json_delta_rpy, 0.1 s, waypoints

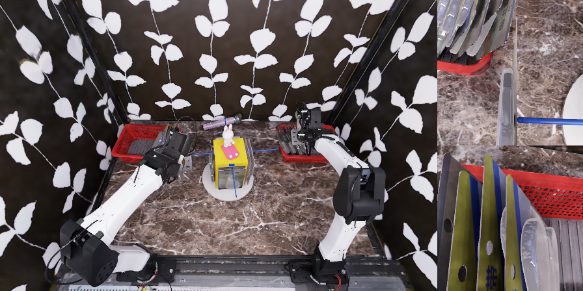R 513 -311 160, 67 -13 -73, 1 -98 19, 20. L 335 204 218, 66 10 -74, 11 -99 -3, 2. Camera -129 55 874, 63 0 -78, 1 -100 1

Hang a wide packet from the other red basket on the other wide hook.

{"right": {"position": {"x": 0.0, "y": -0.1, "z": 0.1}, "rotation": {"roll": -0.3, "pitch": -0.1, "yaw": 0.3}, "grip": 0.21}, "left": {"position": {"x": -2.0, "y": -4.0, "z": -3.9}, "rotation": {"roll": -0.5, "pitch": 0.6, "yaw": -1.1}, "grip": 0.00}}
